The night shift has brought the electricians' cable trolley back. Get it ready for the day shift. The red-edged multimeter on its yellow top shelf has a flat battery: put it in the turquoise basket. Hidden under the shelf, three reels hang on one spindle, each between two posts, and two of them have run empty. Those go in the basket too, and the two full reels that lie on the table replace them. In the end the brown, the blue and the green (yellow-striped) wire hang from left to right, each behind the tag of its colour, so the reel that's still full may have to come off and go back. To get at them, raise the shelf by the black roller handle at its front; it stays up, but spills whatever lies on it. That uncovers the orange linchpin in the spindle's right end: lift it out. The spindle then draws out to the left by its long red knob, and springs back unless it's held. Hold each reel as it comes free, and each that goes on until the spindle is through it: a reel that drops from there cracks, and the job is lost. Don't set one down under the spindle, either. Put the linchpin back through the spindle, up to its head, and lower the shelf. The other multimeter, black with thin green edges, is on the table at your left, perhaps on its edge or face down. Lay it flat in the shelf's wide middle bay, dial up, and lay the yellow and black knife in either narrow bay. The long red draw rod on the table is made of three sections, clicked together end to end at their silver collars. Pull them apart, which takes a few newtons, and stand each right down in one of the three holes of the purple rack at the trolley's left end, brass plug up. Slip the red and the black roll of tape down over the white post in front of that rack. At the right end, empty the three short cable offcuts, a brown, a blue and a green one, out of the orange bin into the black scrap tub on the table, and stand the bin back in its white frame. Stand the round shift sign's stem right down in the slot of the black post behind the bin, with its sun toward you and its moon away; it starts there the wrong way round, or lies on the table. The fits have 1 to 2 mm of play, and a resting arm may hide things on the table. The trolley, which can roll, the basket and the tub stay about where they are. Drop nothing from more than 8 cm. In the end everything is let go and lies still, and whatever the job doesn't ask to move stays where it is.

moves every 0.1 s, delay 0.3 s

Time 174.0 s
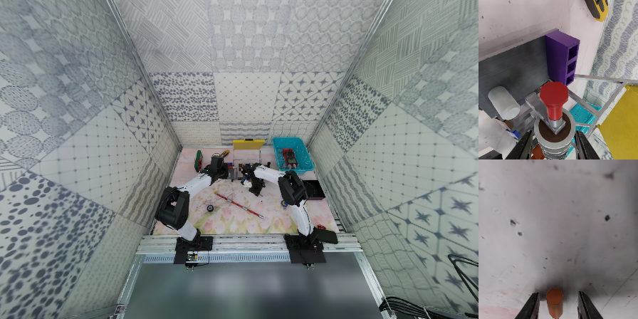C550 R533720354520597488550500587034 L481688388532567567498429571040

R501499498
R501500498499500500492
R502500498499500500492
R502500498499500499484
R502500498500500499484
R502500498500500499486
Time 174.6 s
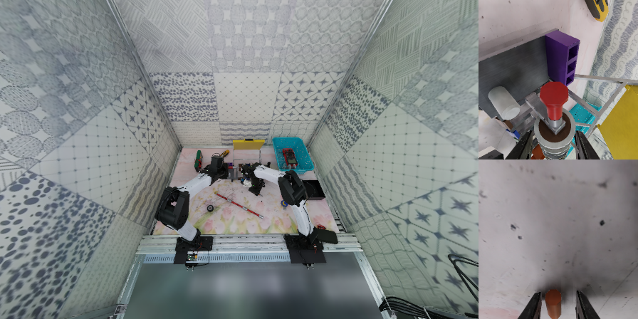C550 R532720355519598489550500587027 L481688388532567567498429571040

R501500498500500500490
R501500498499500500491
R501500498500500500495
R501500498500500500495
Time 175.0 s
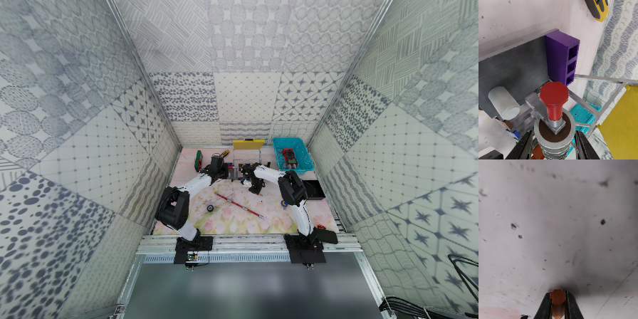C550 R532720355519597489550500587012 L481688388532567567498429571040

R502488498500500500495 L504495499503504506492
R501476499 L508490498506509513492
R503463499502500502490 L512481497511516522494
R504455500504501505490 L514472497515521529500
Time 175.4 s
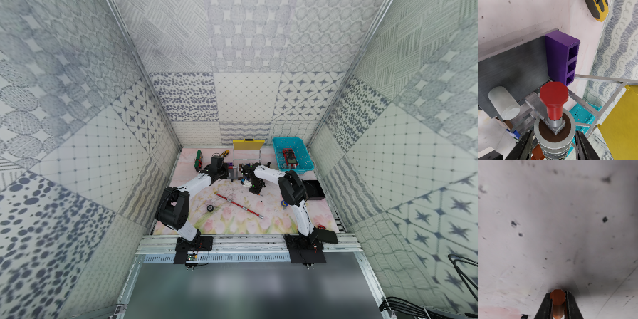C550 R533720354519597489550500587011 L481688388532567567499429571038

R513447499511502514490 L514465498519524534500
R521443499516503522490 L511462498520524537500
R521448506521504529490 L509461498521525538500
R509454521525503534490 L508459498522525539500
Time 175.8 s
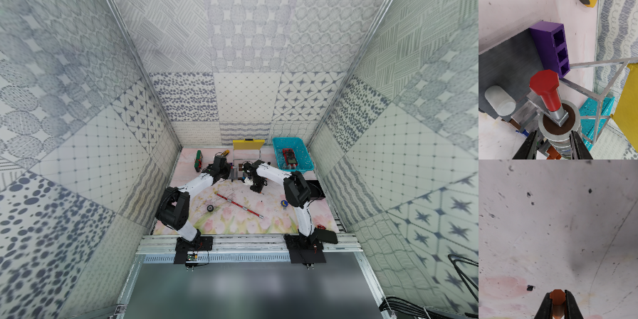C550 R534707354515599493550498586011 L485685387530567568528425561031

R495464536527502536490 L508459498522525539500
R487470545528501537490 L508458497522525539500
R483469551529501539490 L509457497522525540500
R482464553531501540490 L508456497522525540500
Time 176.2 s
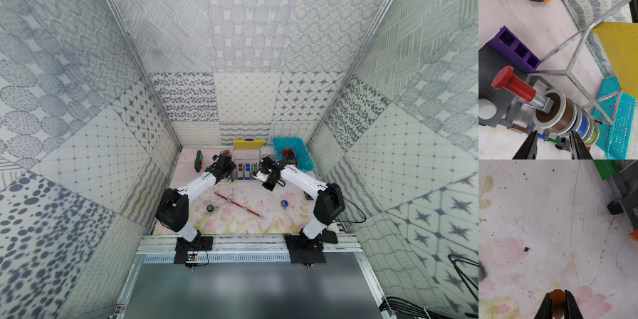C550 R545690354487598515558495582011 L490677386527563573566433535031

R480458557534500541490 L509456496522524540500
R479453559536500541490 L509456496521524540500
R475456569536500542490 L509455496521523541500
R473457578537501542490 L508455496521522542500
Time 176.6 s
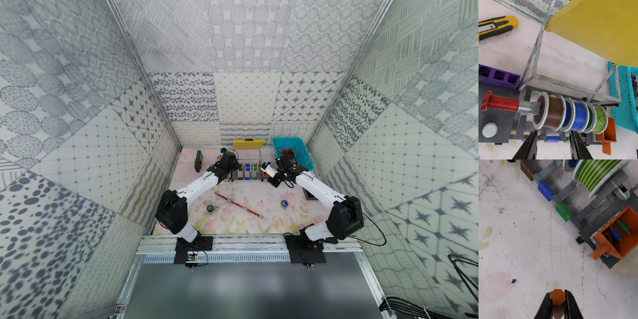C550 R546686363462585535564497577011 L493670386525559577589455507031

R472466578534500538490 L508456496520521542500
R474475573531500534490 L508458496519521543500
R481485551525499525490 L509459496519520544500
R487491531520499517490 L509462496518519545500
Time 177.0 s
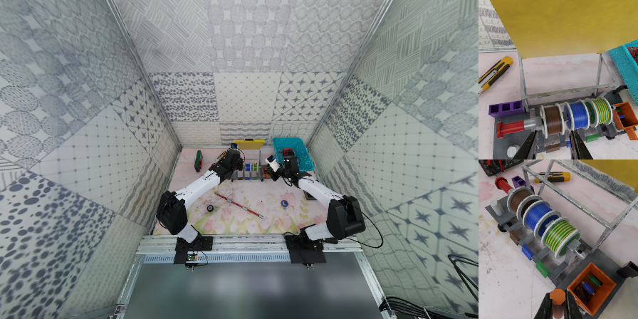C550 R542681383438551559569500573011 L498659385523553582597497475031

R492485515516499512490 L510467496518518546500
R494483510512499508490 L511470497517517546500
R495485508509499506490 L511471498517517546500
R496490506507499505490 L511469498517517546500
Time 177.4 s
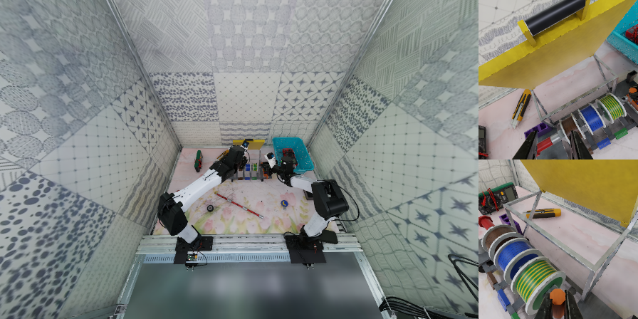C550 R538684395431532565569502572011 L502647384521546586582540459031

R496493505505499504490 L511467498517517545500
R497495505504499504490 L512466497517517545500
R497497504503499503490 L512470500516516542500
R498497503503499502490 L512474502515515540500
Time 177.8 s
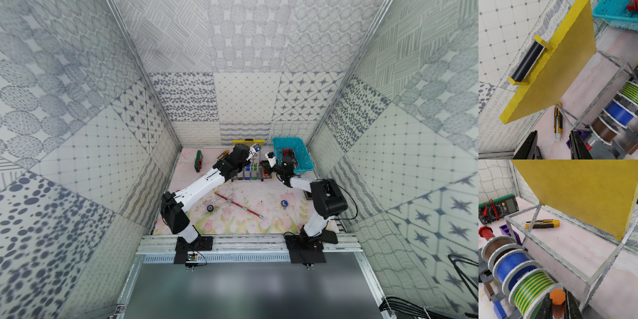C550 R537681396430526567569500572011 L506638384520540590548575456031

R499495502503499501490 L509486513511510529500
R500495501 L508494523508505519500
R500498501 L506497520505502510500
L503494513504501504500
